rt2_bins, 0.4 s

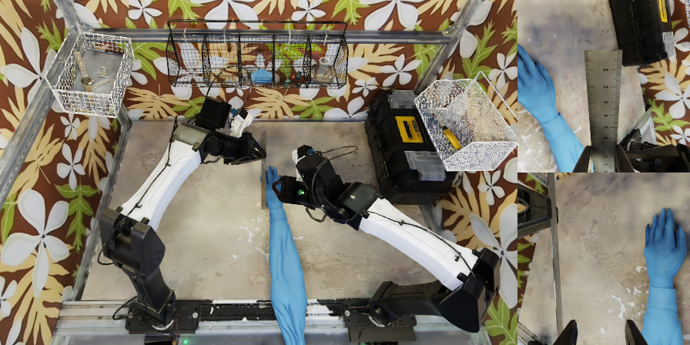R 283 -24 247, 54 52 -67, 15 -84 -52, 36. L 367 30 280, 20 -76 -62, -25 -65 72, 18. Camera -118 50 943, 54 -2 -84, -1 -100 1

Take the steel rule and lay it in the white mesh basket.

0 126 130 122 127 132 129 153 128 128 128 128 128 128 220
